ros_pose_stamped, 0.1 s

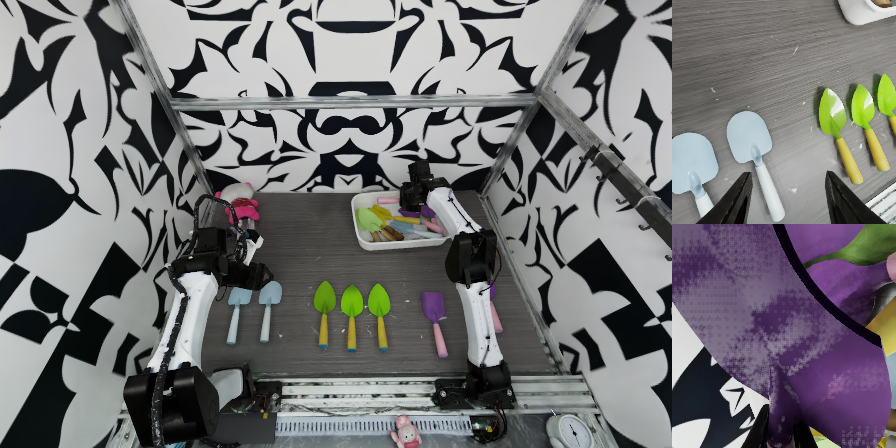R 616 -196 101, 55 12 -82, -83 5 -55, 17. L 269 264 178, 39 -41 -83, -33 -90 29, 55. Camera -118 63 895, 62 -1 -78, -1 -100 0
right_pose: {position: {x: 0.6160, y: -0.1956, z: 0.1011}, orientation: {x: -0.673, y: 0.678, z: -0.157, w: 0.251}}
right_gripper: {position: 0.0170}
left_pose: {position: {x: 0.2688, y: 0.2644, z: 0.1776}, orientation: {x: 0.947, y: -0.128, z: 0.229, w: 0.186}}
left_gripper: {position: 0.0554}

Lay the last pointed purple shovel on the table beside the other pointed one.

right_pose: {position: {x: 0.6224, y: -0.1998, z: 0.1139}, orientation: {x: -0.664, y: 0.678, z: -0.164, w: 0.268}}
right_gripper: {position: 0.0000}
left_pose: {position: {x: 0.2689, y: 0.2645, z: 0.1777}, orientation: {x: 0.947, y: -0.128, z: 0.229, w: 0.185}}
left_gripper: {position: 0.0555}
